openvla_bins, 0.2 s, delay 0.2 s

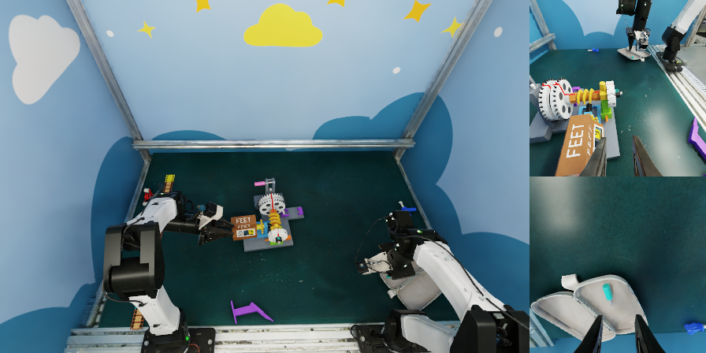R 394 284 842, 15 53 83, -16 -82 55, 32. L -106 162 819, 96 17 23, 1 78 -62, 24. Camera 906, 2 -63 -78

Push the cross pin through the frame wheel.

131 130 128 125 127 115 90 128 128 128 128 128 128 65
